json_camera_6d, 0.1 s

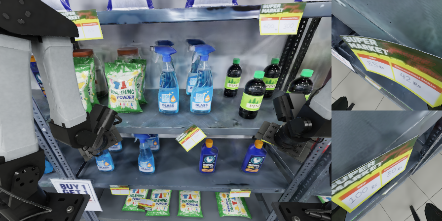R 395 117 540, 35 35 87, 74 46 -49, 92. L -245 126 594, -23 24 94, 82 -48 32, 92. Camera 356, -3 -86 -51
{"right": {"position": [0.395, 0.117, 0.540], "rotation": [0.571, -0.815, 0.099, 0.742, 0.462, -0.486], "gripper": 0.092}, "left": {"position": [-0.245, 0.126, 0.594], "rotation": [-0.528, -0.845, 0.088, 0.818, -0.478, 0.321], "gripper": 0.092}}

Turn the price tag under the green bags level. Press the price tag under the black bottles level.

{"right": {"position": [0.396, 0.133, 0.547], "rotation": [0.580, -0.804, 0.131, 0.746, 0.459, -0.483], "gripper": 0.092}, "left": {"position": [-0.253, 0.144, 0.598], "rotation": [-0.525, -0.841, 0.133, 0.822, -0.461, 0.334], "gripper": 0.092}}
